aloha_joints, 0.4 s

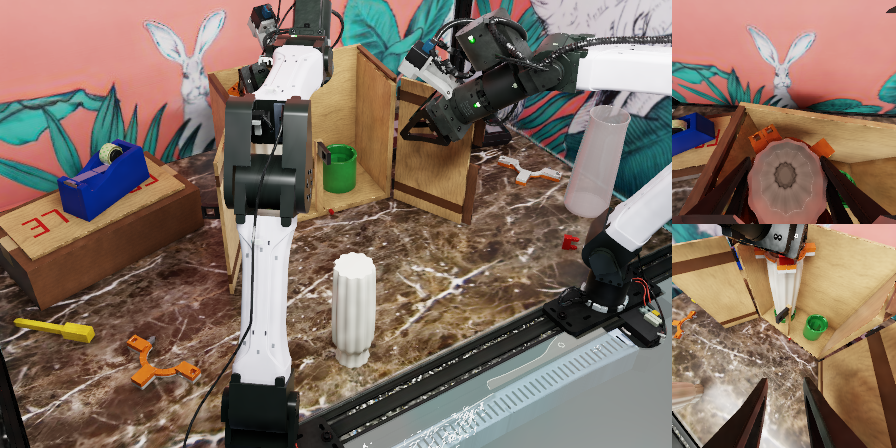R joints 35 63 58 -32 1 0, 282 -112 237, 66 43 -62, 55 -83 0, 39. L joints -37 119 115 -32 -35 -24, 510 35 252, 86 5 -51, 7 -100 1, 75. Camera -474 480 797, 67 -40 -62, -51 -86 0
[-0.651, 2.082, 2.003, -0.565, -0.610, -0.416, 0.77, 0.615, 1.102, 1.004, -0.567, 0.011, 0.008, 0.40]

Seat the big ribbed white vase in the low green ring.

[-0.649, 2.045, 1.959, -0.529, -0.609, -0.413, 0.60, 0.615, 1.102, 1.004, -0.567, 0.011, 0.008, 0.41]
